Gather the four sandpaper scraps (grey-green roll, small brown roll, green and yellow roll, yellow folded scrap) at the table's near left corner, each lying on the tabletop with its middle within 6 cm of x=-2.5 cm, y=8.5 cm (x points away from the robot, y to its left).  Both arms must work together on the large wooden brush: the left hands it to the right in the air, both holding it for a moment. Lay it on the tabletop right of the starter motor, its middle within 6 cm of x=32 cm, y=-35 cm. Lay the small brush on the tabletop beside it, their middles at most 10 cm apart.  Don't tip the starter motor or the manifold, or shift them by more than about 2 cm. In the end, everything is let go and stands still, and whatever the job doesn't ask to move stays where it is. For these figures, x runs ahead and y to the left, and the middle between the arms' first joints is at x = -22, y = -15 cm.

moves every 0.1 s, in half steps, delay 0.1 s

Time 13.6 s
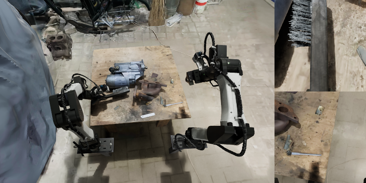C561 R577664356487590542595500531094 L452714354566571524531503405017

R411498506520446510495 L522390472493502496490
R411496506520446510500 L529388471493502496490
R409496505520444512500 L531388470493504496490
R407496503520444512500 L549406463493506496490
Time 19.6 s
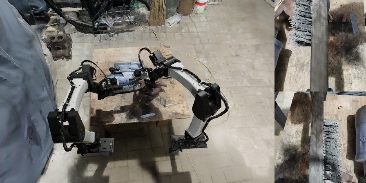C561 R503684355428568486481501598081 L470690347569571513519500402017

R471532500
R476530499
R479528502
R483526503
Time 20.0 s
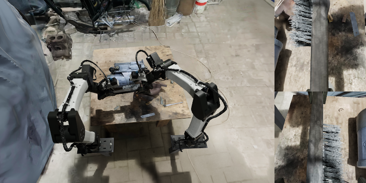C561 R499687355428568485481501598081 L470690347569571513519500402017

R483526503
R483526503
R484526501
R488526499
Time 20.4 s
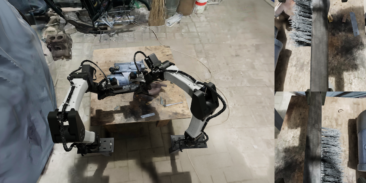C561 R497688354428567486481500598081 L470690347569571513519500402017

R492522500496504497460
R495518503496504497460
R495516503496504497460
R498516502496504497460
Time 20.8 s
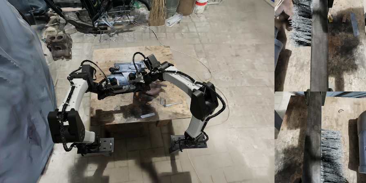C561 R496689354428568486481500598039 L470690347569571513519499402017

R498514500496504497462
R498514500496504497462
R498514500496504497462
R498514500496504497490
R498514500496504497490
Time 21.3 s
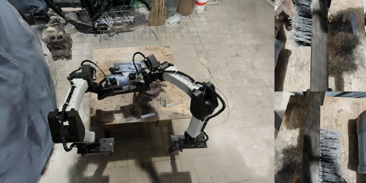C561 R496689355427567486481500598039 L470690347569572513519499402017

R498514500496504497490
R500512500495504495490
R500510500495504495490
R502510500495504495490 L502498498
